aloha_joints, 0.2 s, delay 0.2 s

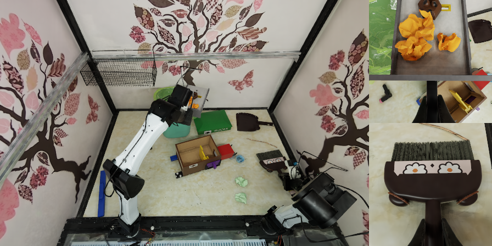R joints -58 83 26 -11 -43 -58, 226 -453 27, 73 13 -67, 16 -99 -1, 22. L joints -34 107 125 -69 -9 -12, 395 61 320, 61 -21 -76, -34 -94 -1, 12. Camera -124 62 889, 64 0 -76, -2 -100 -1
[-0.598, 1.872, 2.187, -1.197, -0.164, -0.204, 0.13, -1.020, 1.454, 0.454, -0.187, -0.759, -1.016, 0.24]

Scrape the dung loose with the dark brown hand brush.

[-0.692, 2.026, 2.305, -0.973, -0.559, -0.573, 0.00, -1.019, 1.547, 0.436, -0.050, -0.778, -0.999, 0.00]
